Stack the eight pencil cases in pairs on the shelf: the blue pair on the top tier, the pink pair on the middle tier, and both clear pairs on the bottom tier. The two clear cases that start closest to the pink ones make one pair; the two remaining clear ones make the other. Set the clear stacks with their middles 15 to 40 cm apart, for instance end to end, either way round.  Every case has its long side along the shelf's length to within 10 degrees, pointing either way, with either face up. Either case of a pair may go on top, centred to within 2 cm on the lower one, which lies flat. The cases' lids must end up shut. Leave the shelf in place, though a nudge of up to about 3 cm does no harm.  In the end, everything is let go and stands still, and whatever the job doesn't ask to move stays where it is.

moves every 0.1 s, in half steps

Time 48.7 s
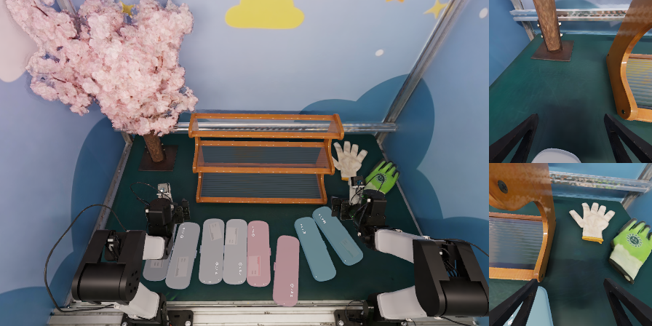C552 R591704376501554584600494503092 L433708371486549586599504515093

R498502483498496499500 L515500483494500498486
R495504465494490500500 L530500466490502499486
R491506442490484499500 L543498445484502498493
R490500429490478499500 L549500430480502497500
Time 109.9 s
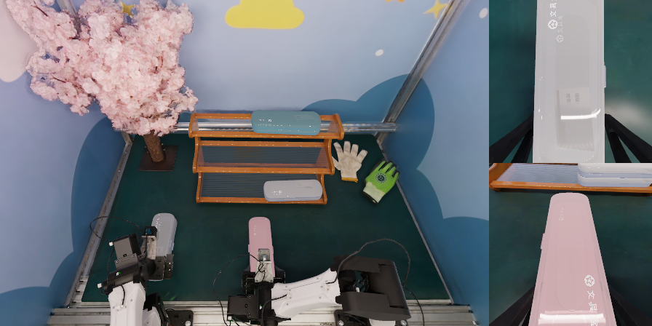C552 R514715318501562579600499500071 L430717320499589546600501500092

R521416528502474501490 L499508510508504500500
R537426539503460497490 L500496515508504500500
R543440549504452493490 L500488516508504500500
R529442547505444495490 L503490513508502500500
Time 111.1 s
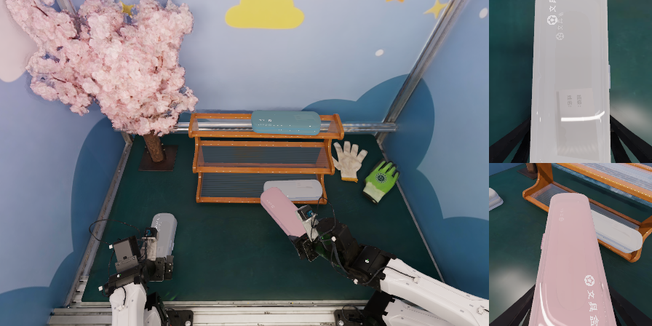C552 R543692338460564565582493557071 L429719321499588548600501499092

R497420528511414505490 L500492508
R491404533514412508490 L500492508
R491402535518410511490 L500492508
R493408533518412511490 L502492509
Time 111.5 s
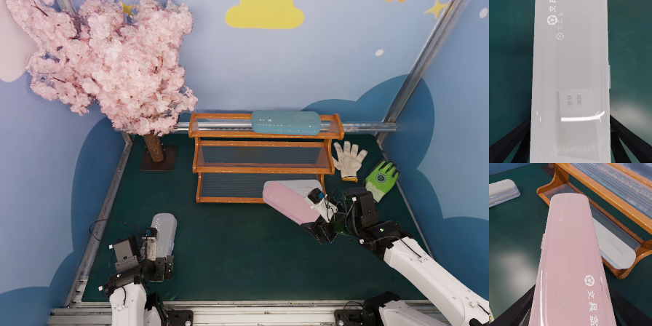C552 R550685347445567550563493578071 L429719321499588548600501499092

R485424517517426513490 L502492509
R484430514517434513490 L500492508
R487434511517442515490 L500492508
R492434521515450514490 L500492508
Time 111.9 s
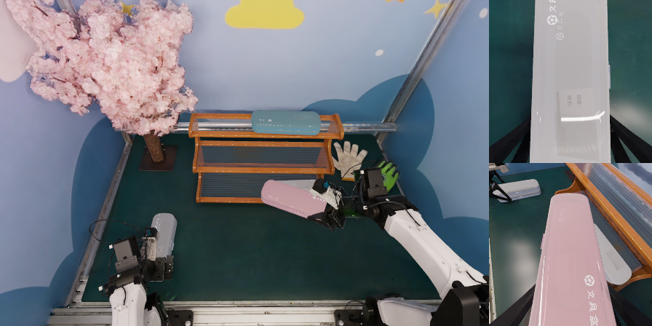C552 R552680351435567535542493590071 L429719321499588548600501499092

R496438522517458515490 L500492508
R491444512515462514490 L500492508
R489450510512468516490 L502492509
R491452510512472516490 L502492507
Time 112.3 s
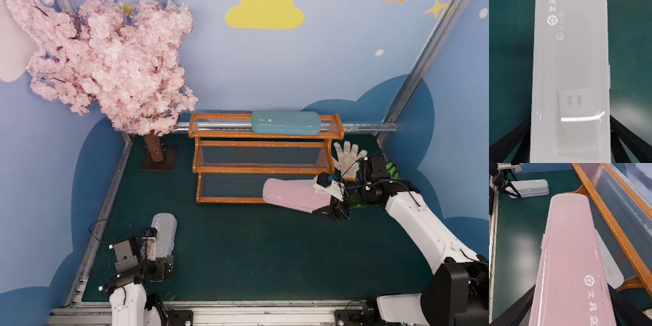C552 R554677354431567528530492595071 L429719321499588548600501499092

R491452512512476518490 L500492506
R492452514512478518490 L500494506
R492452516512480518490 L502494507
R492452516510482517490 L502494507
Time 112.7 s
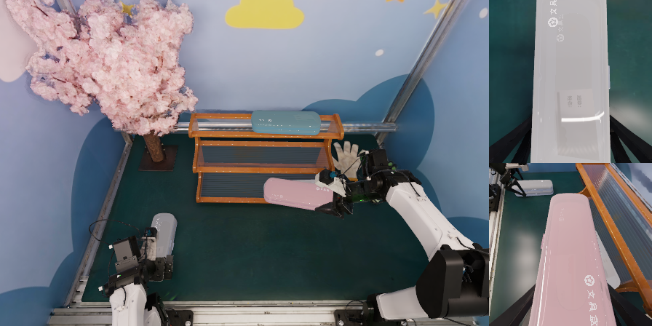C552 R555676355429567523524492597071 L429718321499587549600502499092

R489456511510484517490 L502494507
R488460507510488517490 L500494506
R486462505509490519490 L500494506
R486462507509492519490 L500494506
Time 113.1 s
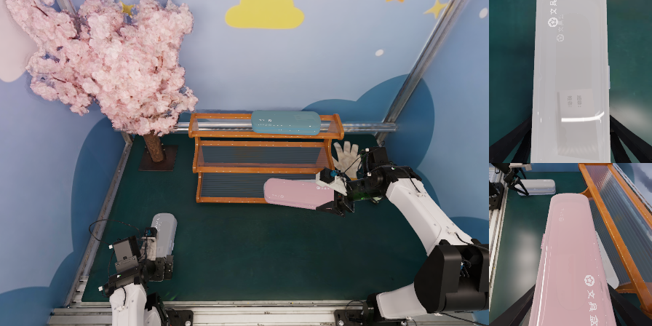C552 R555675356429567522521491597071 L429718321499587549600502499092

R485462509509492519490 L502494507
R485462509509492519490 L502494507
R485462509509492519490 L502494507
R485462509509492519490 L500494506
R485462509509494519490 L500494506
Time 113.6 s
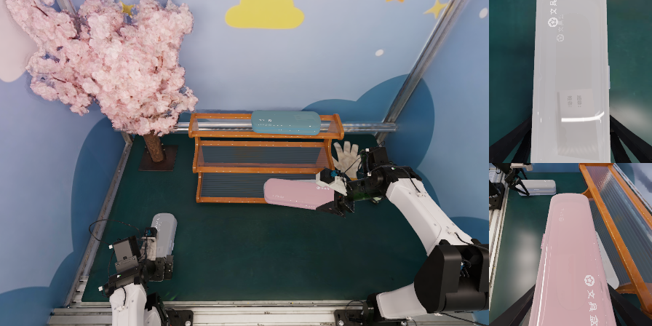C552 R555675355429567521521491597071 L429718321499587549600502499092

R487462509509494519490 L500494506
R487462509509494519490 L502494507
R487462509509494519490 L502494507
R485462509509494519490 L502494507
R500500500500500500490 L500500500500500500500
R500500500
hold
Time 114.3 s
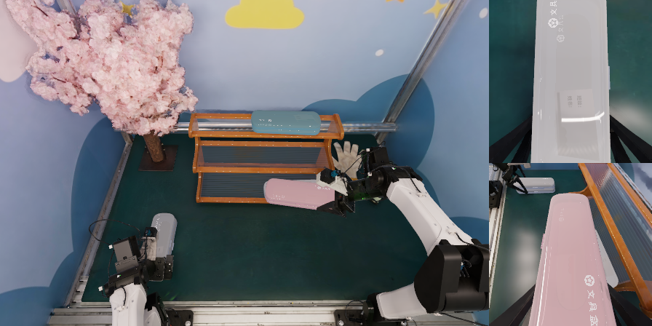C552 R556676356430568522522491597071 L429718321499587549600502499092

R496494499
R494492500500498506490
R492490500502498509490
R492490500502498509490
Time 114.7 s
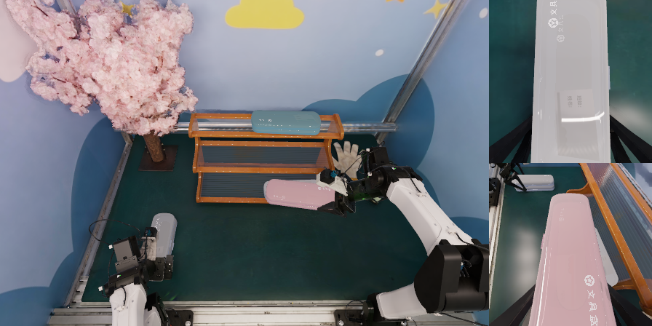C552 R557676356431569522522491597071 L429718321499587549600502499092

R490490499502496509490 L500500500500500500460
R490490499502496509490 L500500500500500500460
R490490499502496509490 L500500500500500500460
R490490499502496509490 L500500500500500500460
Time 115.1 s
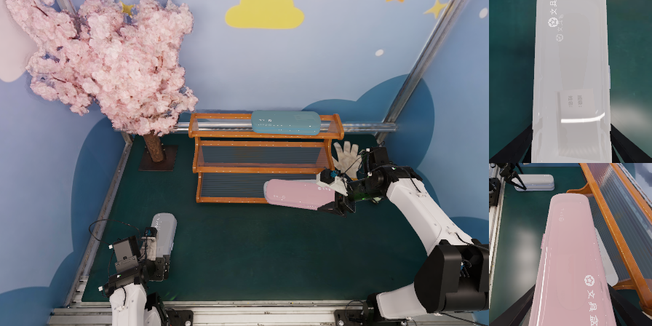C552 R557676356431569522522491597071 L429718321499587549600502499071

R490490499502496509490 L500500500500500500460
R490490499502496509490 L500500500500500500460
R490490499502496509490
R490490499502496509490
R490490499502496509490 L500486500
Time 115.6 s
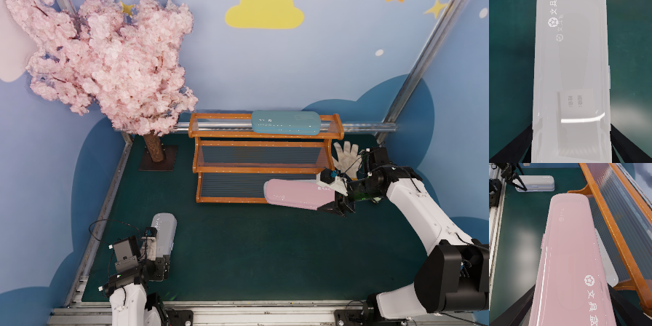C552 R556676356430568522522491597071 L429718321499587549600502499071

R492490500500498506490 L500470500
R494494500 L506446502500506500490
R496496501 L511424505502510501490
R498496501 L528422512505524503490
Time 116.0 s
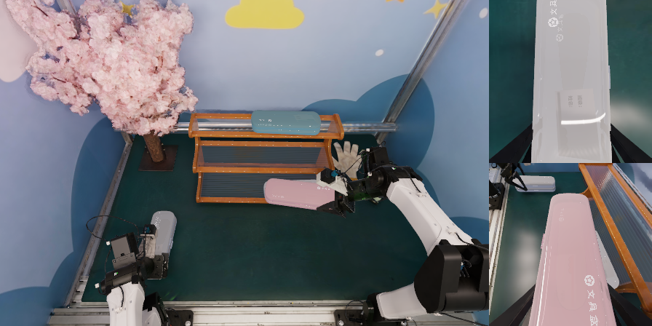C552 R556675355429567521521492597071 L430712321500587549600502497071

L546436512505538503490
L557454511503546503490
L558458515503548503490
L560460524506548502490
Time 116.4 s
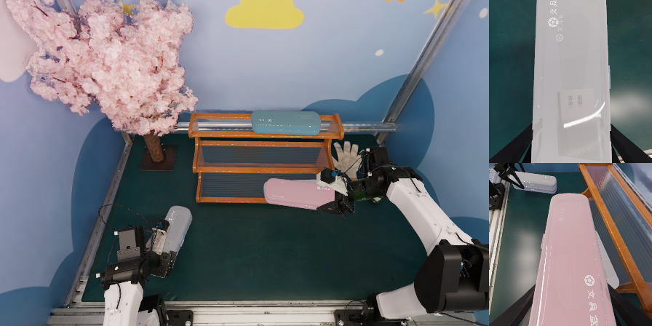C552 R556675355429567521521492597071 L439706323510587547596504474071

L560460532508550502490
R498486514503498505490 L560462539510550501490
R496474524504498509490 L560462547514550502490
R491462549507496512490 L559462557518550501490
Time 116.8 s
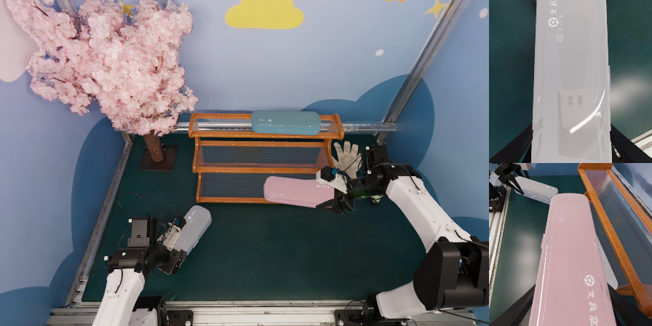C552 R555674357427565521521492597071 L448705325520589541586504450071

R490454568508496517490 L560462563520550501490
R495464557507498512490 L543464555519538499490
R495480559504498509490 L545464557519536497490
R493490566504498507490 L548466560519538497490
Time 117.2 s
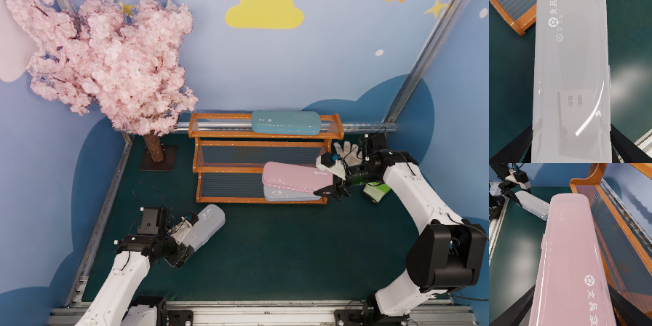C552 R554669367423560522520490597071 L454705331527589537575505434071

R493494566503498505490 L547466556519536497490
R492504568 L553470564519540497490
R492510570503500503490 L558474571519546497490
R496516571 L567478582519552497490
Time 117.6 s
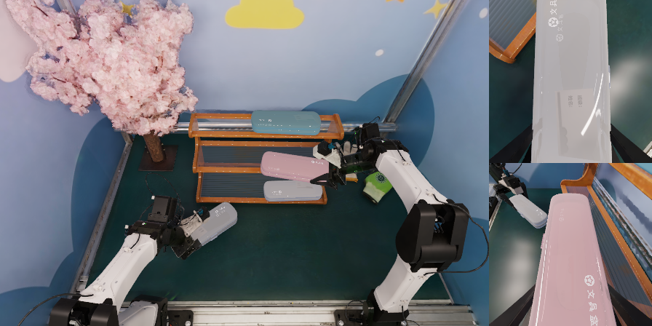C552 R553671379422559522520490598071 L461706338533589532561506421071

R497524565 L567478584519552497490
R498518545 L552474568520540495490
R498510531 L548476560518536494490
R498506522 L544478553516532494490
